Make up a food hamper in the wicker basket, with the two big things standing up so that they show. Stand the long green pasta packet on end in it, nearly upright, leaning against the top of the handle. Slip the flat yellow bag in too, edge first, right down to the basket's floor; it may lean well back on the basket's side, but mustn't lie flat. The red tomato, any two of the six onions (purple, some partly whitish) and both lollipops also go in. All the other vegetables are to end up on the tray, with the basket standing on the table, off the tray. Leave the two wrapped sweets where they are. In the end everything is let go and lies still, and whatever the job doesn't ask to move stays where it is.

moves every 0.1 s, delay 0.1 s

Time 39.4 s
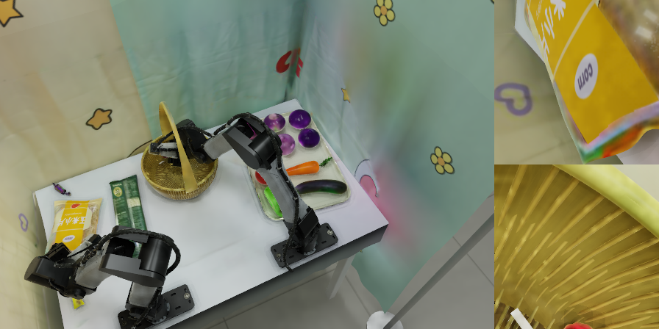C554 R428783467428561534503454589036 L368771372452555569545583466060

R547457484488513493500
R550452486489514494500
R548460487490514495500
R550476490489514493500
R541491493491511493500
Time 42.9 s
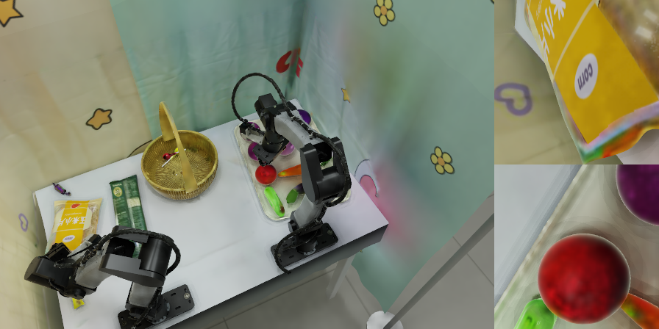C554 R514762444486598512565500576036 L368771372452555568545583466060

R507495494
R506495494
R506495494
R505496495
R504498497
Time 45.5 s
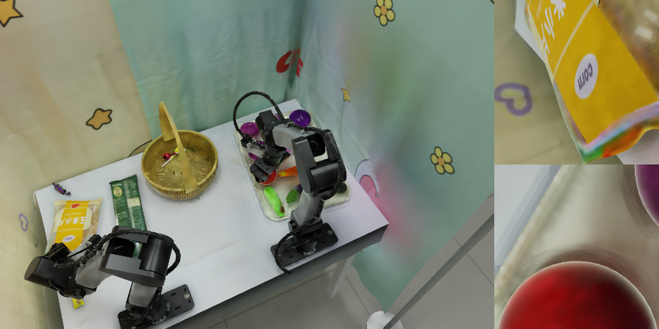C554 R515780445488598512565499576086 L368771372452555568545583466060

R495508502
R495506502
R495504502
R495504502
R495504502
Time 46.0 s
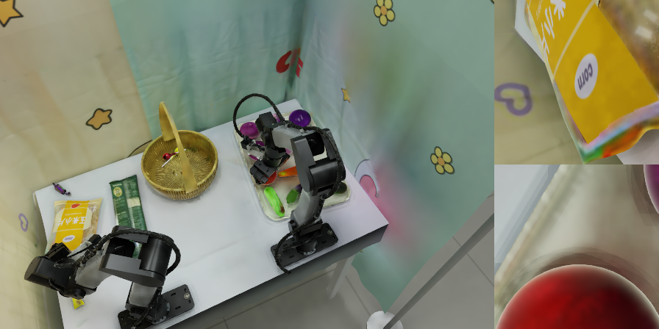C554 R515781444488599512565499576086 L368771372452555568545583466060

R495504502
R496503501
R498501501
hold
hold
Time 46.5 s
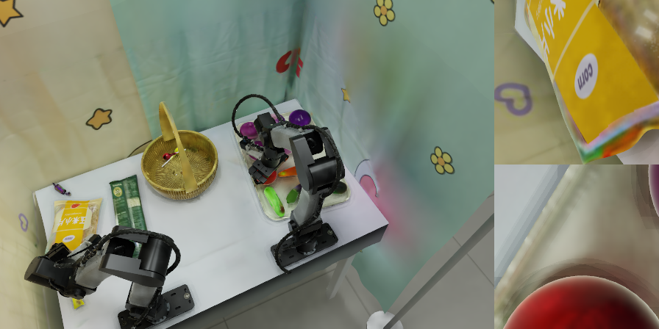C554 R514782445487598512565499576086 L368771372452555568545583466060

hold
R500500500499500500495
R499500500499500500495
R499500500499500500490
R499499500500500500490
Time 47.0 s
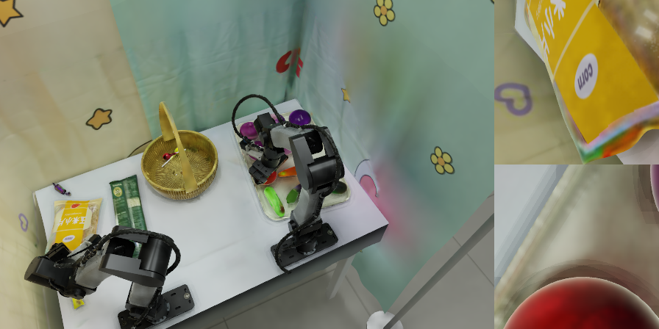C554 R514782445488599511565499576081 L368771372452555568545583466060

R499498501500500500490
R499498501500500500490
R500498501500500500490
R500498501500500500490
R500498501500500500490
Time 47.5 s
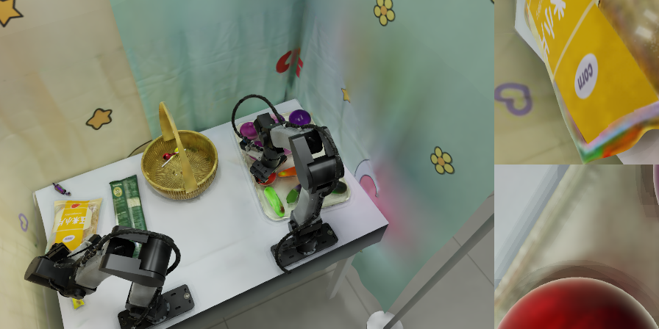C554 R514782445488599511565499576070 L368771372452555568545583466060

R500499501500500500495
R500499501500500500495
R500500500500500500495
R500500500500500500505
R502489494498500500500
R504478488495500500500
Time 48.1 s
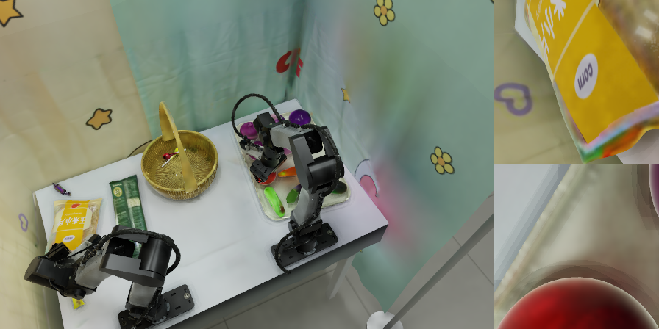C554 R514782445488599511565500576070 L368771372452555568545583466060

R496457489495499504500
R488441491496499508500
R467441496496498513500
R451450497495497516500
R447468493493497515500
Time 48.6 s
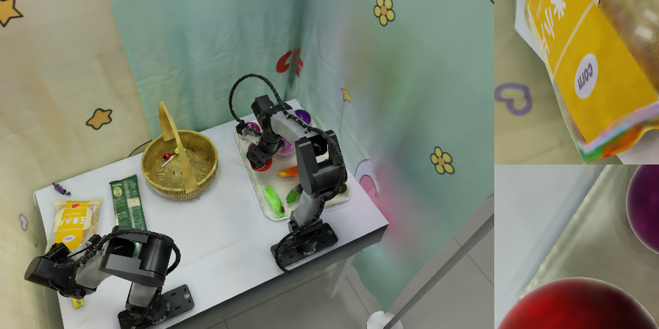C554 R508764447480597510564505577070 L368771372452555568545583466060

R450482493491498514500
R456488495491499512500
R466490498494500510500
R463489500496499511500
R460489501496499511500
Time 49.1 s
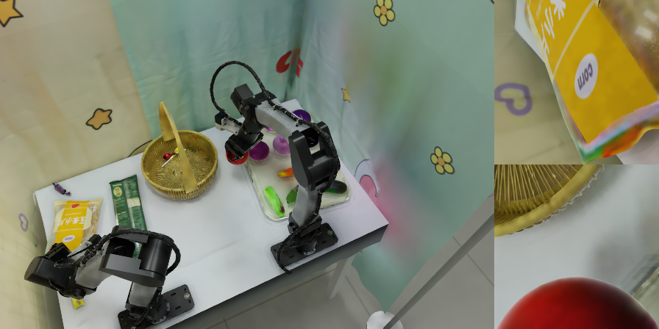C554 R490756446466594503559519579070 L368771372452555568545583466060

R453489503496498513500
R460491503497498511500
R460494504497498512500
R460497505498498512500
R459498506498498512500
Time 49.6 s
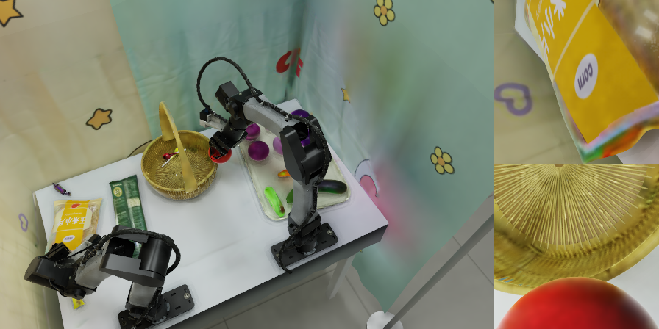C554 R476754447457590497554529579070 L368771372452555568545583466060

R462498505499498511500
R468496506499498510500
R473497505500498509500
R478500504500498507500
R482502502500498506500
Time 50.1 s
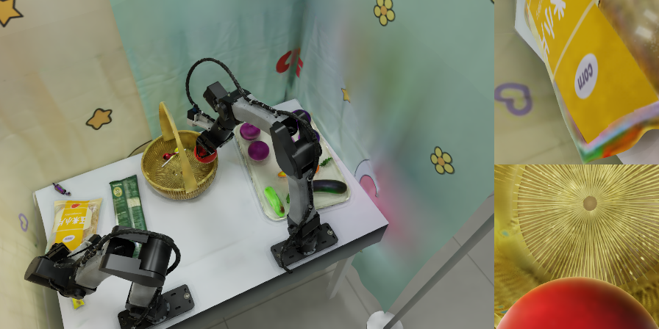C554 R465756448451587493550535579070 L368771372452555568545583466060

R483501502500498505500
R484501503500499505500
R484500503500499505500
R485501503500499505500
R487500503500499505500
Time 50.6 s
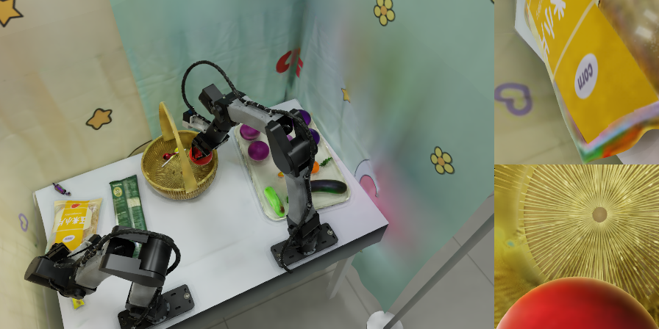C554 R461758447449586491549537579070 L368771372452555568545583466060

R489498503500499505500
R491497503501499504500
R492496503501499504500
R492496502501499504500
R492497502501499504500
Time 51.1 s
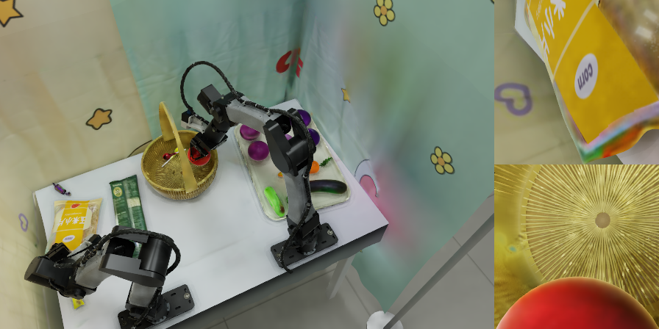C554 R460758448448585490548538579070 L368771372452555568545583466060

R494498502501499503500
R496498501
R498499501
hold
hold
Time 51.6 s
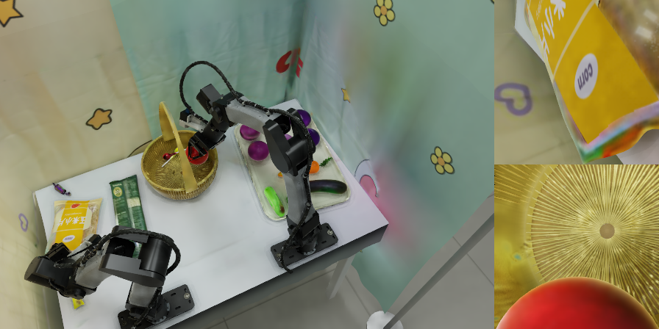C554 R458758448446584491547539579070 L368771372452555568545583466060

hold
hold
R489508503501500501500
R478515506502501502500
R470524506
R468528507
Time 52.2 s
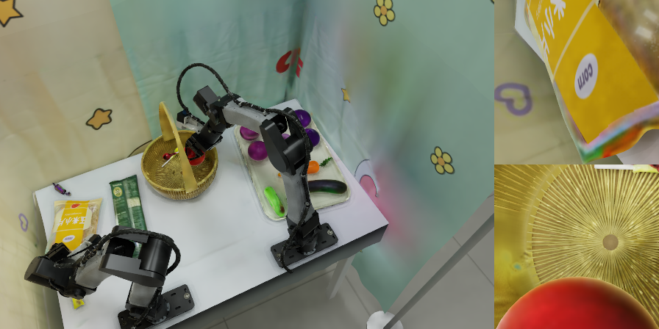C554 R454761448445583490545539580070 L368771372452555568545583466060

R473524508503502501500
R478522509503502500500
R483519510503502500500
R486517510503502500500
R492513508503502500500
